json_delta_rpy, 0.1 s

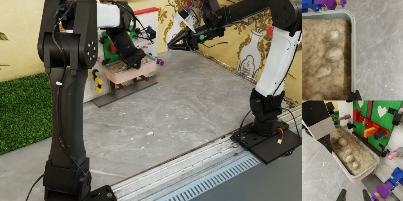R 369 -180 209, 38 86 -34, 91 -41 0, 19. L 366 -35 159, 25 -47 -85, -97 -20 -17, 2. Camera -355 291 545, 73 -39 -56, -47 -88 0

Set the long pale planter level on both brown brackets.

{"right": {"grip": 0.20}, "left": {"position": {"x": 3.0, "y": 0.0, "z": -0.7}, "grip": 0.00}}
